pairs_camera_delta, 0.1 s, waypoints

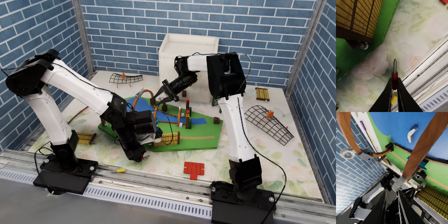R -52 -47 984, -82 55 14, 57 81 13, 24. L -110 171 863, 18 70 69, 47 56 -68, 11. Camera 704, 0 -79 -62

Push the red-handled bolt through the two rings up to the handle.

R: position x=+0 y=+1 z=-1 rotation rx=+0.4 ry=+0.4 rz=-0.1 grip=+1 | L: position x=+4 y=-68 z=-17 rotation rx=+0.1 ry=+2.9 rz=+3.4 grip=-11
